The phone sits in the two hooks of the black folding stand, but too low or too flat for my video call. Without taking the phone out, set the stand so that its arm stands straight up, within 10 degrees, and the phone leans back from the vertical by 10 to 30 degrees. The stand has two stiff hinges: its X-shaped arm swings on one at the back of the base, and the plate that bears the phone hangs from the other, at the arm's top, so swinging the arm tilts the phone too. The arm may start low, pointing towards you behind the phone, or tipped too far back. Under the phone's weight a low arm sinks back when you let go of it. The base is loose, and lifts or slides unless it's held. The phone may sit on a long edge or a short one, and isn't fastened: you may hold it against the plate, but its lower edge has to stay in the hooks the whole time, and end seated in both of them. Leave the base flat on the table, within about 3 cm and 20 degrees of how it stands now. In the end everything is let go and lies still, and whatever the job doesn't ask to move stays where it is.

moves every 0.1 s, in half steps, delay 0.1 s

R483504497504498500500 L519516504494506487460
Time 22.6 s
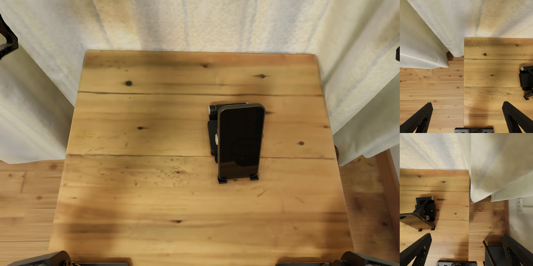C568 R570571303499588548600501500095 L433570305500588548600499501095

R469508494509498501500 L537534508486514476460
R450510490512498500500 L558554512481518466460
R444504489516500500500 L571566513476522461460
R455500495515502502500 L567556508482518464460
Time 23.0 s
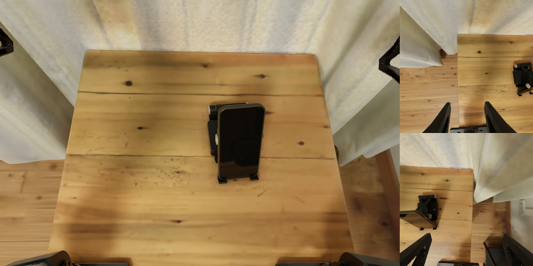C568 R564574302498587550600500504095 L437575306510590542599490497037

R459504499513504501500 L575550511486520464473
R456506500513506501500 L579548511487518462490
R458508501512506503500 L573542514489516466500
R459506499515506502500 L573546517486516464500
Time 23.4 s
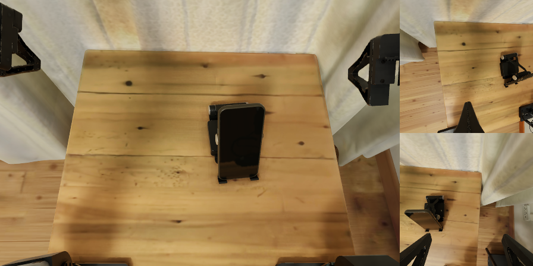C568 R555576300496584554600500507095 L446585307527591531596475491000

R461506500515508502500 L575548518487516462500
R462506501513506501500 L570544515488514465500
R460506502515508502500 L575546513487514462500
R460508502515510502500 L579544515486516460500
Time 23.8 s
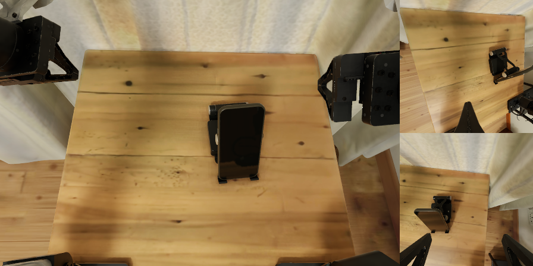C568 R547578298494581558600500509095 L454594309542588522591460486000

R462506501515508502500 L574540512487514462500
R463506504517510503500 L575544511485516461500
R462508506517510503500 L577544510485516461500
R465508505515510502500 L572536507486514464500
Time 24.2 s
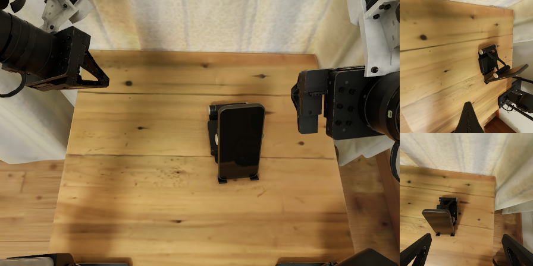C568 R539581297494578562599500511095 L463602311555582512583446484000

R464508507517510503500 L575540506485516461500
R463510509519510504500 L578542506485516459500
R465510508517510503500 L571538504485514461500
R464512510519510504500 L575540502485516461500
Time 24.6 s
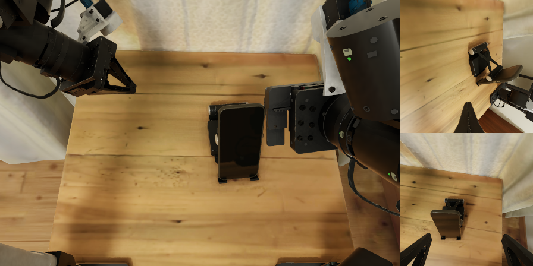C568 R531585296493576565599499512095 L473611313567574501573434484000

R463512511519510504500 L578538501485518459500
R466514511516508505500 L572532500487516462500
R466518515516508505500 L575538497484516460500
R465522517519508504500 L575536497485516459500
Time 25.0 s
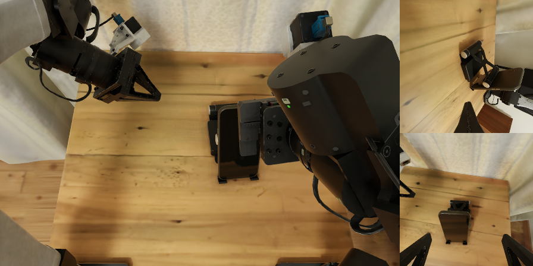C568 R525589295492572569599499512095 L482619315577564490562423485000

R468522516517506503500 L569530496486514460500
R473522519514506504500 L565526496485514461500
R481514521511508504500 L558512499490512462500
R482514520510508503500 L555504501490512464500
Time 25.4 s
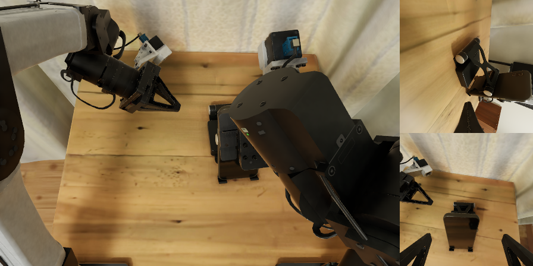C568 R520595296492569572599498512095 L490628314583551479550414488000

R484512516507506504500 L548502497491510467500
R490508510507506504500 L535492495492506474500
R494506510507504504500 L530488492491502479500
R497506510506504501500 L527488493493500484500
